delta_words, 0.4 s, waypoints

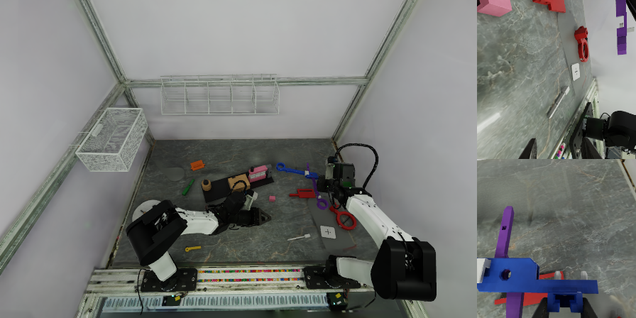R 389 725 472, 9 72 69, 99 0 -13, 26. L 118 773 317, 88 47 13, 48 -85 -20, 38. Camera 871, 1 77 64, 100 -1 0

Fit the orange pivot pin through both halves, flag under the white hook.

R up 4 away 2 tipaway 1 close 12 L left 40 down 19 away 5 cw 15 tipleft 18 open 1
